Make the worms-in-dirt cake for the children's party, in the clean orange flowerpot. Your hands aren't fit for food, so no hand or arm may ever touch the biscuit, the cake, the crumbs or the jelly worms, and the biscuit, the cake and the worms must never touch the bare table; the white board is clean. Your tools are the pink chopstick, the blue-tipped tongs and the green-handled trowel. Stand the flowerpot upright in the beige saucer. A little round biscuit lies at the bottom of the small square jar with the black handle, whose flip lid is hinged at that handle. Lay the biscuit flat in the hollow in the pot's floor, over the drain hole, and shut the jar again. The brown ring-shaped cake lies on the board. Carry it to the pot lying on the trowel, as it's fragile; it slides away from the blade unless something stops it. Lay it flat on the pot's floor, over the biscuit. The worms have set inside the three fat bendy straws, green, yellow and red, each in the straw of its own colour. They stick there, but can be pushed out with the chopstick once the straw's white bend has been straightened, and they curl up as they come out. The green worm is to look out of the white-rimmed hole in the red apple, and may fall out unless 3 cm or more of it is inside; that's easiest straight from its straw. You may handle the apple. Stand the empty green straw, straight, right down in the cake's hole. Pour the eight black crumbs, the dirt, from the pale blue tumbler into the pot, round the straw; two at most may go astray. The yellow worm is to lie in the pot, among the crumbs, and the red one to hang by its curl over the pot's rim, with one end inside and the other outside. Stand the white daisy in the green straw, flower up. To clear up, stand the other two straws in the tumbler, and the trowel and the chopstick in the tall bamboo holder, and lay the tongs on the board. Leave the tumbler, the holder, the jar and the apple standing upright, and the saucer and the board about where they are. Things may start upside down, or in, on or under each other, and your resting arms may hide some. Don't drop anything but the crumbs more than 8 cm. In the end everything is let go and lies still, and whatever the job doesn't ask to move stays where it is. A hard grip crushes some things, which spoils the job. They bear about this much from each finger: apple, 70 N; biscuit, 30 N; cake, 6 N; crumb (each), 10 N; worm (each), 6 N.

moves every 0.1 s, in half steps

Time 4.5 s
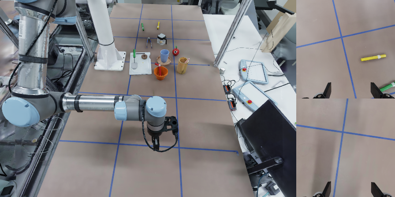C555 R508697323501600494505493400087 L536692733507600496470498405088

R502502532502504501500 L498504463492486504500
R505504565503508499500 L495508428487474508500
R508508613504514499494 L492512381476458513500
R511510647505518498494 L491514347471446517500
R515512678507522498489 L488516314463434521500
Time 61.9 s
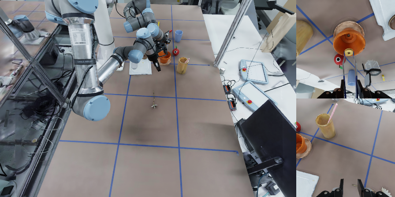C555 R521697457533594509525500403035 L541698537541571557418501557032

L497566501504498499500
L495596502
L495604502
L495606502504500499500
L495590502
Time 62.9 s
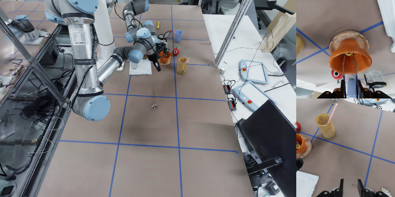C555 R521697457533594509525500403035 L541718537541570559418500557032

L497516503
L497510501
L497506501
hold
hold
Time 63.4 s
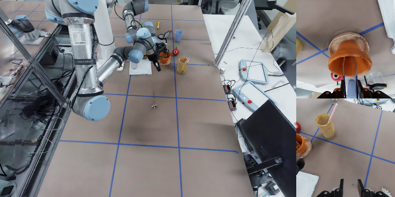C555 R521697457533594509525500403035 L540720537541570559418500557032

hold
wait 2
L502498501501500498506
L502498501501500498506
L500498500500500500506
L500498500500500500506
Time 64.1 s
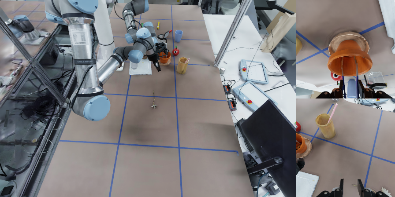C555 R521697457533594509525500403035 L540720538541569559418500557037

hold
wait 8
L501480498
L501460498
L501422498
L499390496
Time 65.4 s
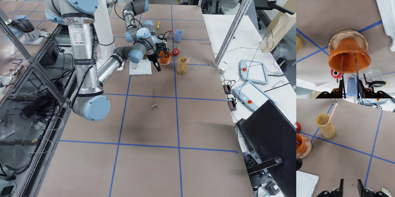C555 R521697457533594509525500403035 L540716538541569559418500557038

L502364501
L504346508
L520368553
L536394597
L551430640
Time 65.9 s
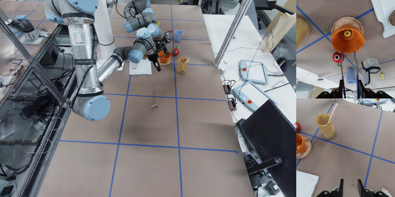C555 R521697457533594509525500403035 L542696542541570559418500557038

L561458673
L568474690
L570484697
L569488699
L567490699
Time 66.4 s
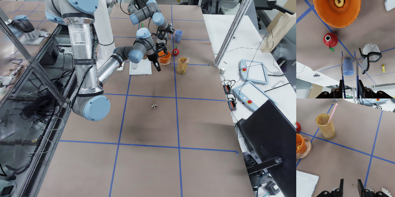C555 R521697457533594509525500403035 L552692570541569559418500557038

L540492679
L513492659
L484492628
L462492603
L449492588
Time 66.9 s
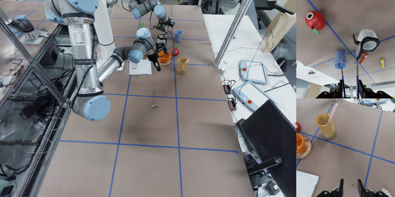C555 R521697457533594509525500403035 L554691592541570559418500557038

L442492577
L439494568
L441496562
L455496546
L471498530
